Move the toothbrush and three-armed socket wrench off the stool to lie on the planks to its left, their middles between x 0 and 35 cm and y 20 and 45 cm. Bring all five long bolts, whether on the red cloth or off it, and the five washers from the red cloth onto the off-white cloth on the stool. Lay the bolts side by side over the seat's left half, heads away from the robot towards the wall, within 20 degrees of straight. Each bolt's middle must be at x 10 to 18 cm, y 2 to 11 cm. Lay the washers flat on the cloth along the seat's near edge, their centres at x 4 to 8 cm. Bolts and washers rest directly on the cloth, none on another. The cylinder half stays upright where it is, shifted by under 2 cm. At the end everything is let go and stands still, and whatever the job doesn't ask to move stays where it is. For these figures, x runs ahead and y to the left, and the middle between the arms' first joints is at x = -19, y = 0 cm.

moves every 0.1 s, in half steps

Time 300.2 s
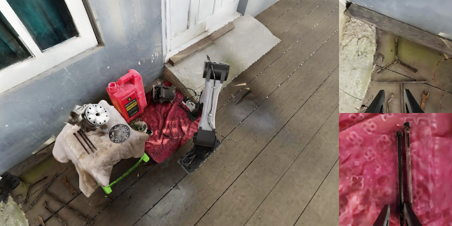C558 R531748400469589534577502564022 L328705287457588521547501588029

R501508496
R500508494
R500508492
R498508493
R500508492
R500508492
R501508493
R500508492497500500478
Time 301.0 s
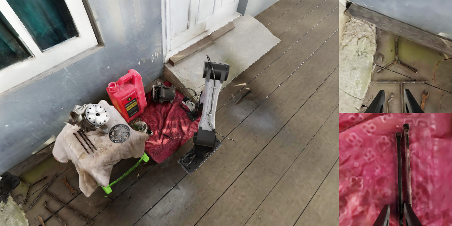C558 R531748400469588535577502564015 L328705287457588521547501588029

R500508492497500500478
R500508489496500499493
R501508490
R501508490
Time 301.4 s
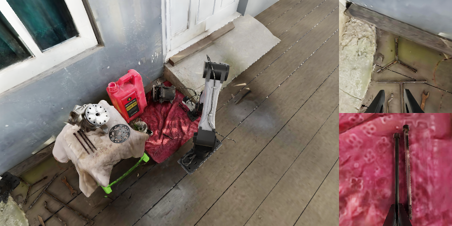C558 R531748400469588535577502564005 L328705287457588521547501588029

R501508490
R501508490
R501508490
R501508490
R501508490
R501508490
R501508490
R501508490
R501508490
R501500484494500500496
R500492477492500500496
R500474477492500500496
R497456477492500500496
R503434477
R510422481499500499496
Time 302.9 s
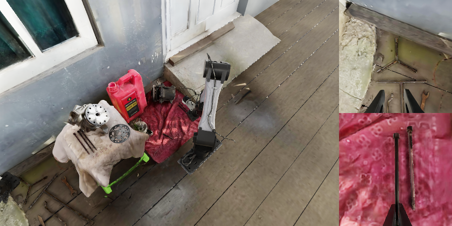C558 R531743398468589533577503564005 L328705287457588521547501588029

R500408472500496497496
R490398462500494497496
R461388445496490496496
R443386439493486496496
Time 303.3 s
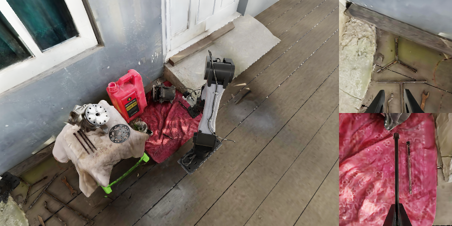C558 R529727395468588536575500566005 L328705287457588521547501588029

R424388429490484496496
R427394420486488495496
R432400412483492495496
R436404408479494493496
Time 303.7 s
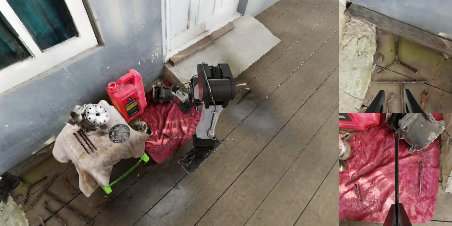C558 R514707390465587535568497574005 L328705287457588521547501588029

R438408403477496492496
R442410402476496490496
R445404413479496490496
R448396424483498489496
